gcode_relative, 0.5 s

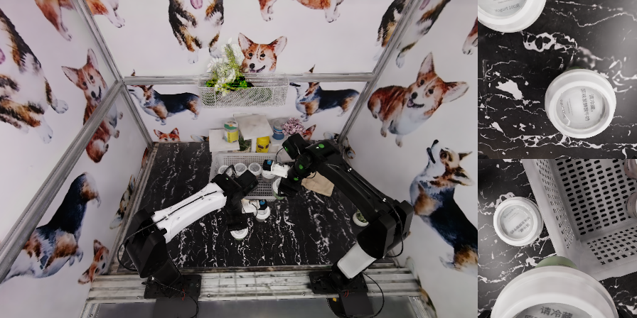R 296 -116 221, 13 27 -95, 92 -38 2, 73. L 206 63 151, 5 -11 -99, -99 -11 -4, 88. Camera -114 58 882, 64 -1 -77, -2 -100 -1

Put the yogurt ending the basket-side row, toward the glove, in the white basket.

T1 G91 G1 X91.2 Y62.4 Z-80.2 A2.8 B-3.2 C10.1 S68.3
T2 G91 G1 X-0.4 Y-4.3 Z-1.3 A-0.3 B-0.1 C-0.4 S88.4
